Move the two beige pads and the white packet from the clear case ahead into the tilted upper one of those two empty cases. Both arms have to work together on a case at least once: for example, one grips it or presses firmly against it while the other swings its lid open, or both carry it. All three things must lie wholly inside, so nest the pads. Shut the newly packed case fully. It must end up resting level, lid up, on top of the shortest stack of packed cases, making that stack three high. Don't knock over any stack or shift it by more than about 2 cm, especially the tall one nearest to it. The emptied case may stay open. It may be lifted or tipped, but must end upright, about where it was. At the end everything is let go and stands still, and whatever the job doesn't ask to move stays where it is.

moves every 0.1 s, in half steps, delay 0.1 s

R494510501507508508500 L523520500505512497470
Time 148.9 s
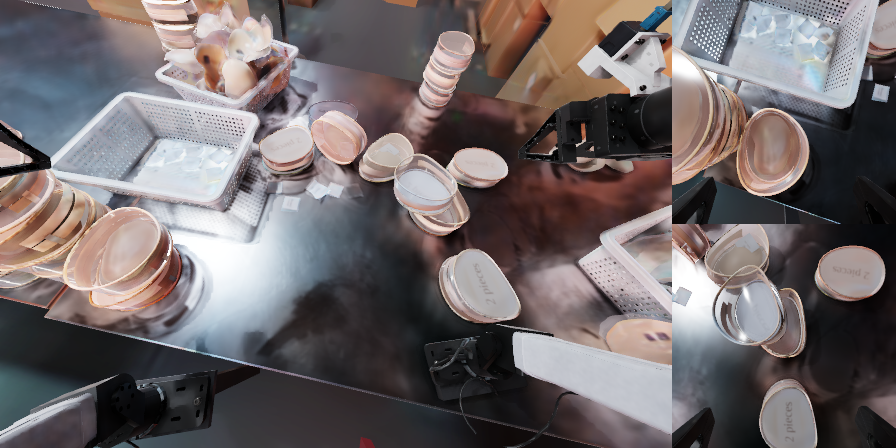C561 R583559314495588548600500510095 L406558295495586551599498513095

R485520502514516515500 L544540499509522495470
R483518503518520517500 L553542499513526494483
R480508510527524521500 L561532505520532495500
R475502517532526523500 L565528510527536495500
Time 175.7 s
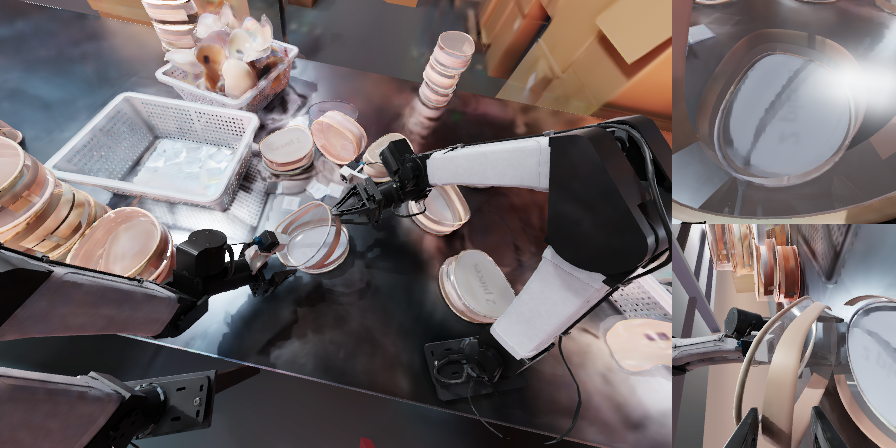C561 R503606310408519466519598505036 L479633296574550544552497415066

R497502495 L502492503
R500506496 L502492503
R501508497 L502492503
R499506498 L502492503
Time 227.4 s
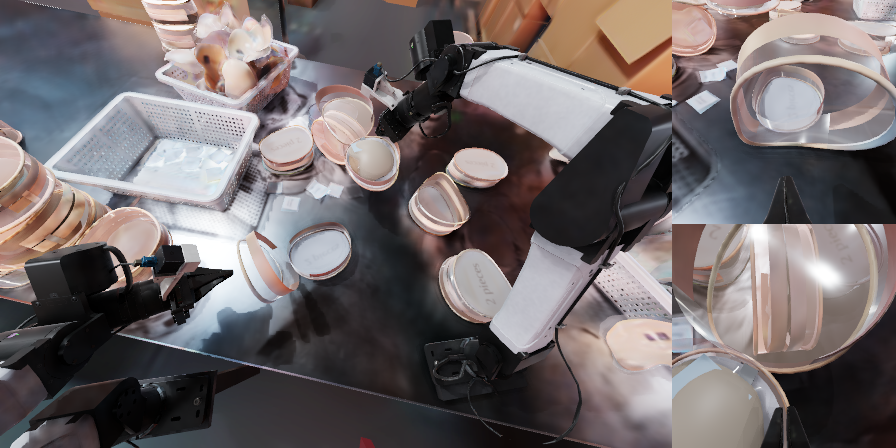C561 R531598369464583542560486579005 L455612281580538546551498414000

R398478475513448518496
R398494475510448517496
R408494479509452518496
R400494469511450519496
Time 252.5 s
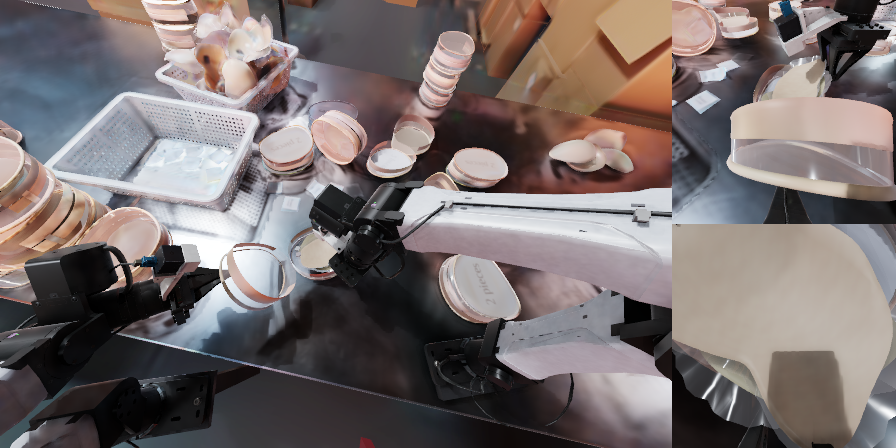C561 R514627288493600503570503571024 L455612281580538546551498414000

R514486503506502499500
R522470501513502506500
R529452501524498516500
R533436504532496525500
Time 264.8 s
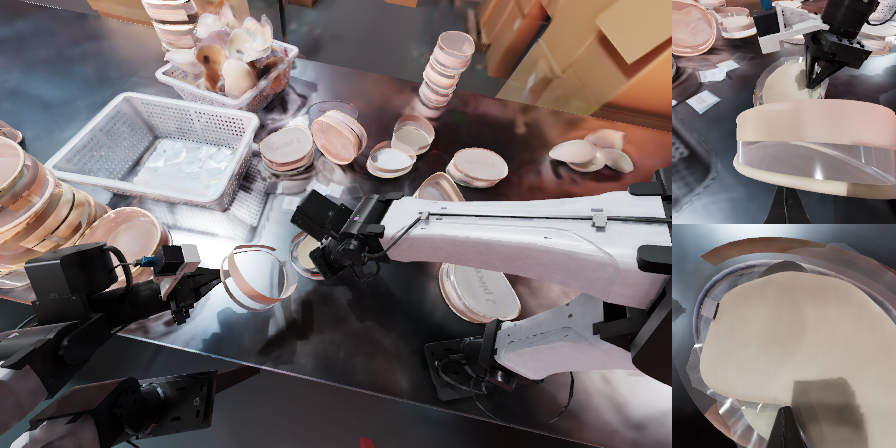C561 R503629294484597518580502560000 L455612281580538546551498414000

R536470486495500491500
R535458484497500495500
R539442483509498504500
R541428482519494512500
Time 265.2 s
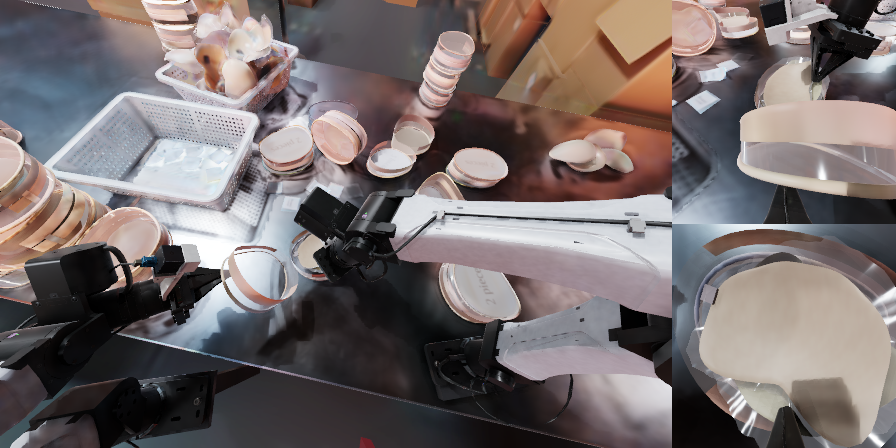C561 R506625293485597518579501561000 L455612281580538546551498414000

R545422482527492518500
R536418486532490523500
R519446493524492516500
R505472501512496509500
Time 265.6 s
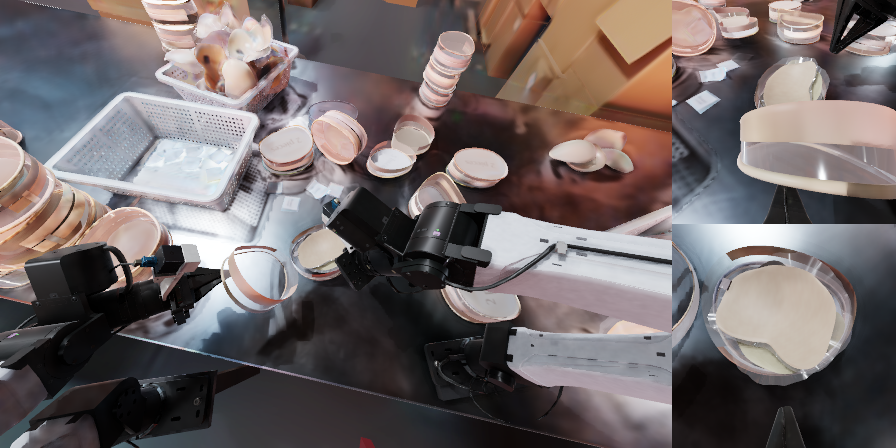C561 R513613289474592530577501564000 L455612281580538546551498414000

R499496505
R499504503
R501506502
R501504502
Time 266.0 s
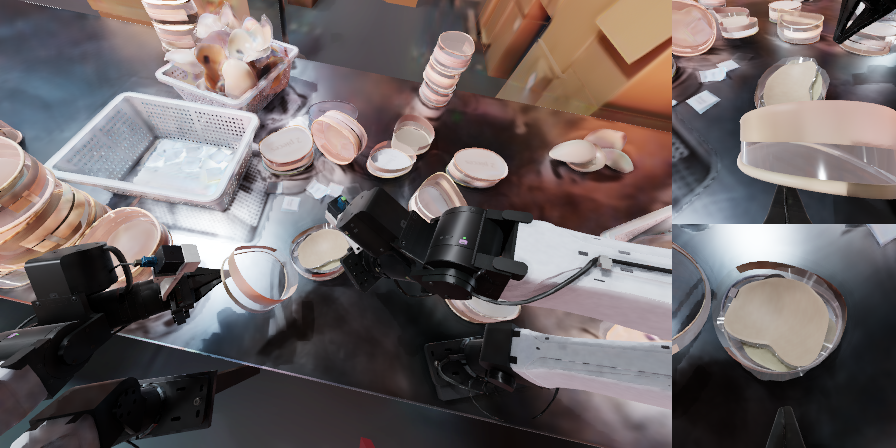C561 R513611290471590533576501565000 L455612281580538546551498414000

R501504502
R501504502
hold
hold
hold
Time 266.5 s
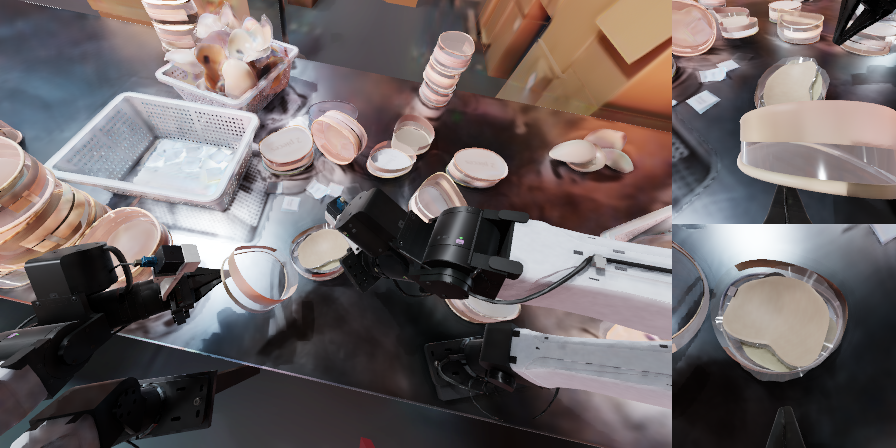C561 R513611290472590533576500565000 L455612281580538546551498414000

hold
R499502498497514507525
R500504496493526516525
R500506496490538522517
R499504494489546528500
R494496494492550533500
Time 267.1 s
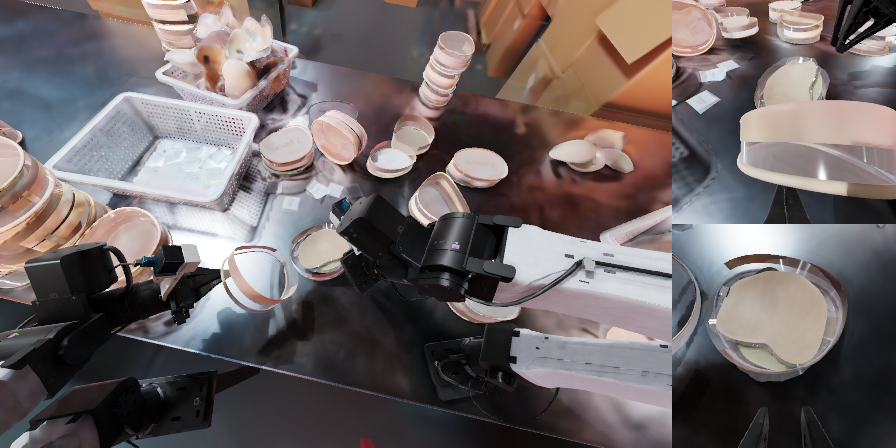C561 R514614289472590533584506554024 L455612281580538546551498414000

R490490495491552536500
R491490496491552536500
R490492499491554536500
R492494498491554536500
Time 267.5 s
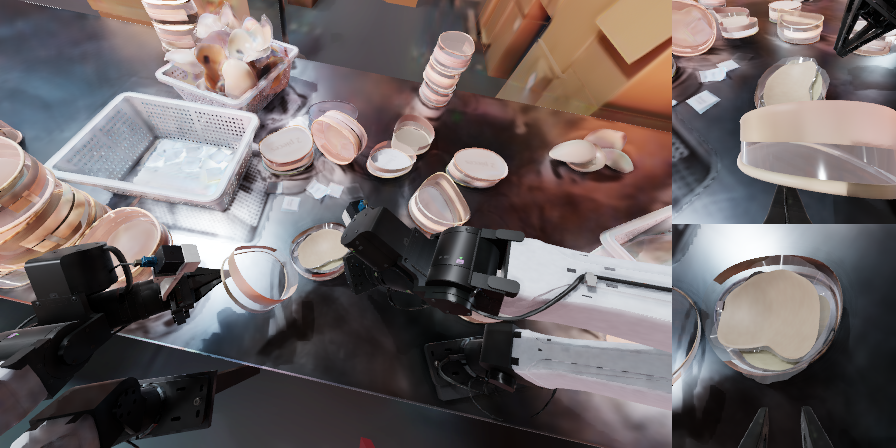C561 R514615288468588536591519536024 L455612281580538546551498414000

R492494498491554536500
R493492500491554536500
R493490500492554537500
R493490500492554537500
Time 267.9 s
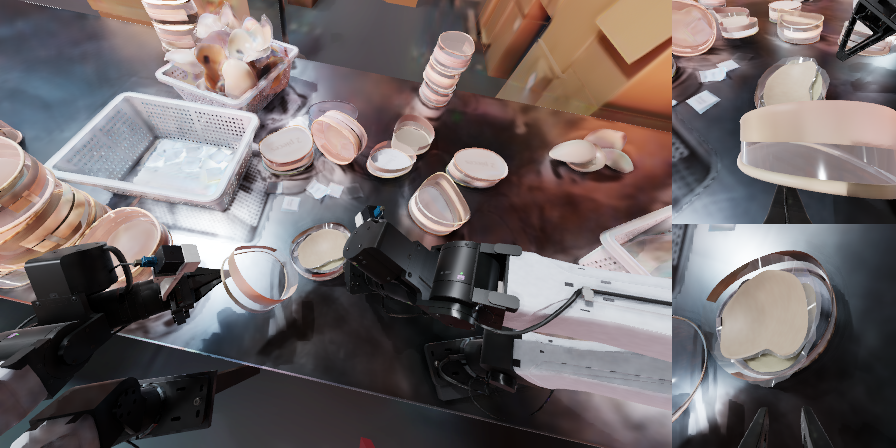C561 R513617287466585539594532512024 L455612281580538546551498414000

R495490499491554536500
R494492501491556536500
R496492500491556536500
R498494501491556536500
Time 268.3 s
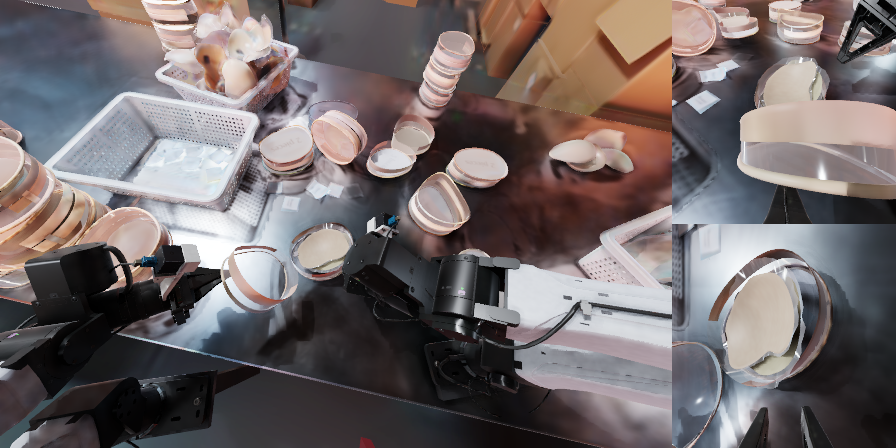C561 R512618285464582544589545489024 L455612281580538546551498414000

R498492501491556536500
R498492501491556536500
R498492501491556536500
R495504508494548532500
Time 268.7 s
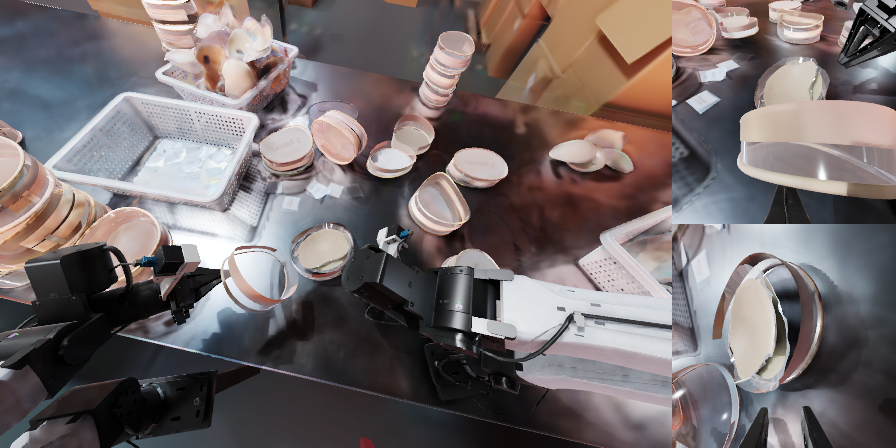C561 R512619284464579549574556463024 L455612281580538546551498414000

R493516516495542526500
R492524521497530518500
R489524521500520512500
R489514521501512509500
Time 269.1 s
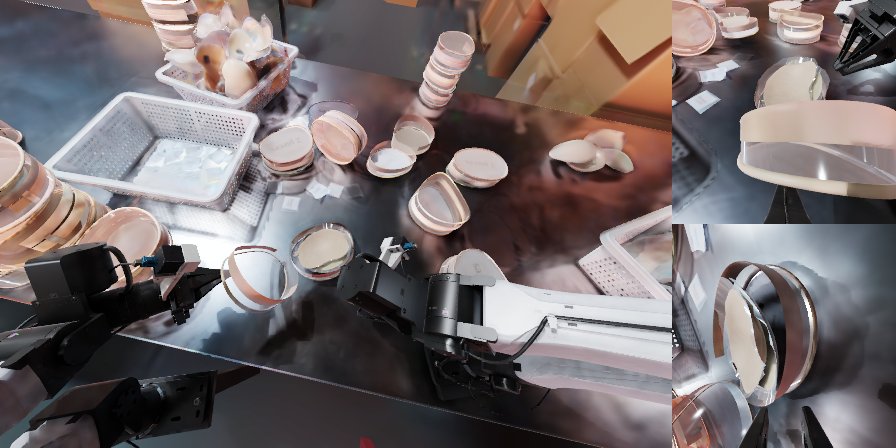C561 R511623285465578552563561451024 L455612281580538546551498414000

R491508520502508508500
R492508519503506505500
R495510515502504503500
R495512515
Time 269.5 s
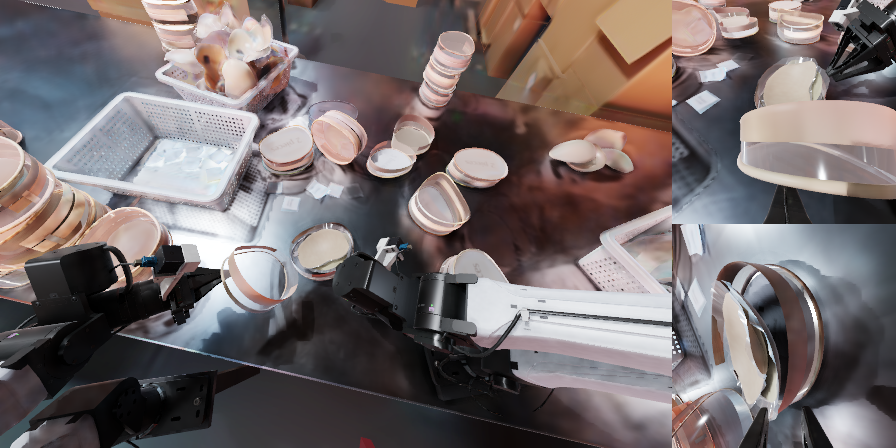C561 R509625287464577553561562451024 L455612281580538546551498414000

R496510516
R497510514
R498506508
R498502504
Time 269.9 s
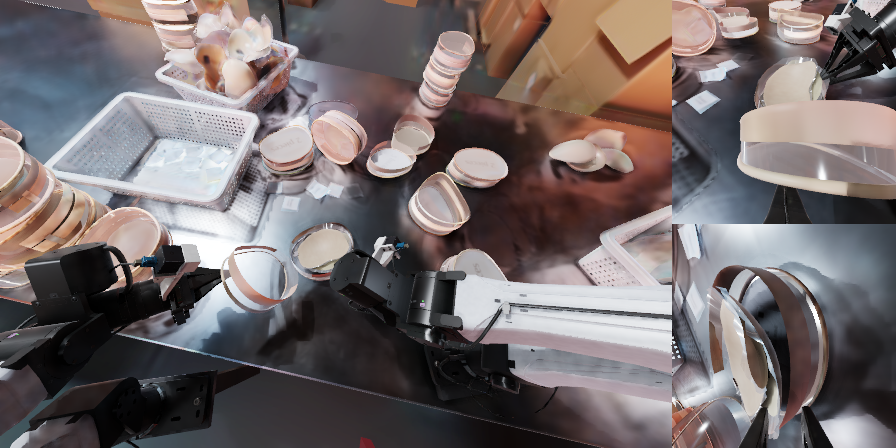C561 R508626289465576554559563450024 L455612281580538546551498414000

hold
hold
hold
hold
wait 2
